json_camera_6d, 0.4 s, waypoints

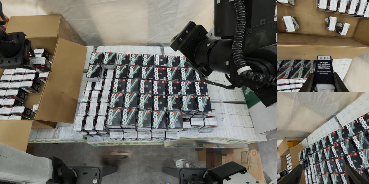R 125 -117 402, -21 -35 91, 75 54 38, 75. L -352 -97 489, -2 25 97, -13 -96 25, 33. Camera 631, -1 -43 -90
{"right": {"position": [0.125, -0.117, 0.402], "rotation": [0.628, -0.764, -0.149, 0.750, 0.542, 0.380], "gripper": 0.075}, "left": {"position": [-0.352, -0.097, 0.489], "rotation": [-0.991, 0.124, -0.049, -0.132, -0.960, 0.247], "gripper": 0.033}}

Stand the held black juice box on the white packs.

{"right": {"position": [0.094, -0.120, 0.396], "rotation": [0.765, -0.636, -0.101, 0.581, 0.614, 0.533], "gripper": 0.074}, "left": {"position": [-0.303, -0.139, 0.474], "rotation": [-0.991, 0.066, -0.112, -0.068, -0.998, 0.010], "gripper": 0.027}}
